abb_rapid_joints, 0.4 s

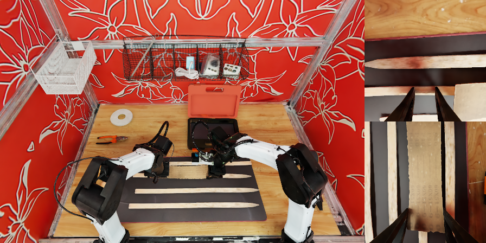R joints 35 110 73 -41 -19 -51, 295 -41 42, -1 38 -93, 100 -5 -3, 58. L joints -26 98 54 -35 -5 -23, 295 179 20, 20 0 -98, -2 -100 0, 37. Camera -124 69 875, 65 0 -76, -1 -100 -1
T_ROB_R: MoveAbsJ [34.7,110.2,73.1,-40.9,-18.9,-51.1], vmax, fine, tool0;
T_ROB_R: g_MoveTo 57.8;
T_ROB_L: MoveAbsJ [-25.6,98.0,53.8,-35.1,-5.4,-23.4], vmax, fine, tool0;
T_ROB_L: g_MoveTo 36.9;

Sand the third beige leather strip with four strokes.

T_ROB_R: MoveAbsJ [34.0,111.0,71.0,-38.3,-19.6,-52.2], vmax, fine, tool0;
T_ROB_R: g_MoveTo 42.4;
T_ROB_L: MoveAbsJ [-25.6,98.7,51.9,-33.5,-5.4,-23.4], vmax, fine, tool0;
T_ROB_L: g_MoveTo 37.0;
